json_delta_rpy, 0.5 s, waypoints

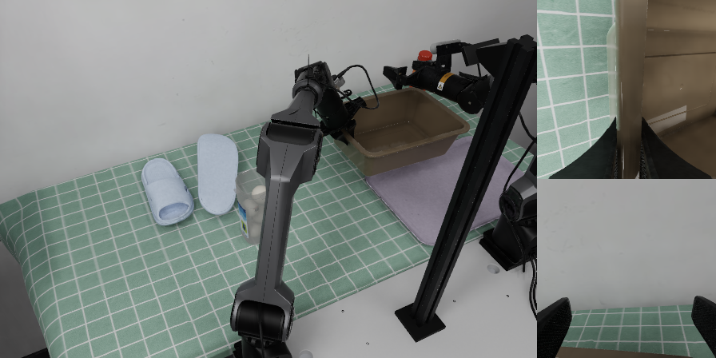R 441 -307 212, 98 12 -18, 9 -98 -15, 99. L 349 -91 132, 1 -47 -88, -1 -88 47, 10. Camera -393 477 872, 65 -32 -69, -44 -90 0

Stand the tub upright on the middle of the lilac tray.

{"right": {"position": {"x": 0.1, "y": 0.3, "z": 0.2}, "grip": 1.00}, "left": {"position": {"x": -127.0, "y": -71.9, "z": -1.6}, "rotation": {"roll": -1.3, "pitch": -3.5, "yaw": 1.6}, "grip": 0.00}}
